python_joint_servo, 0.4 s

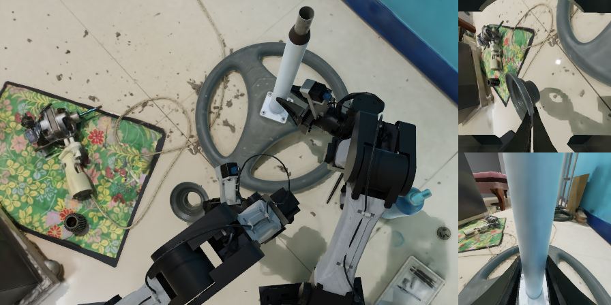R joints -20 143 55 71 -70 -16, 453 -185 189, 63 77 -10, 77 -63 0, 35. L joints -59 127 60 -43 -38 -63, 224 14 124, 39 54 -74, 8 -82 -56, 4. Camera 107 -25 1145, 23 -2 -97, -9 -100 0
right.servo_j([-0.357, 2.495, 0.960, 1.232, -1.228, -0.287])
right.gripper.move(0.035)
left.servo_j([-1.034, 2.219, 1.053, -0.744, -0.666, -1.106])
left.gripper.move(0.004)

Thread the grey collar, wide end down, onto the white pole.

right.servo_j([-0.356, 2.494, 0.960, 1.232, -1.226, -0.286])
right.gripper.move(0.000)
left.servo_j([-0.970, 1.611, 0.762, -0.336, -0.772, -1.138])
left.gripper.move(0.000)
